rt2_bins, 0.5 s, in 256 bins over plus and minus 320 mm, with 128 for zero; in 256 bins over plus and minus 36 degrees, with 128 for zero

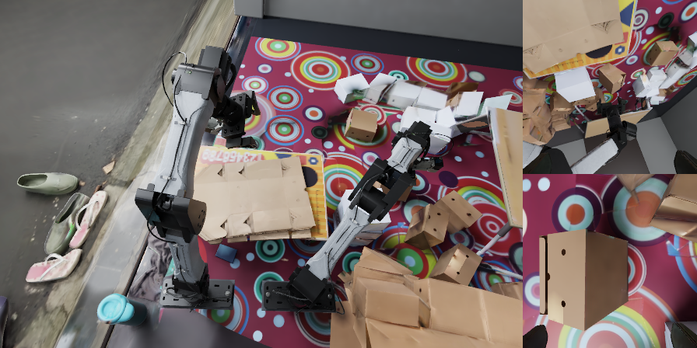R 417 -543 216, 9 -42 -90, -98 10 -15, 92. L 355 -8 513, 22 -57 -79, 96 -3 28, 92. Camera -116 -26 1067, 52 0 -85, 2 -100 2

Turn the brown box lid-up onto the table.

0 128 128 128 128 128 128 1 128 128 128 128 128 129 0
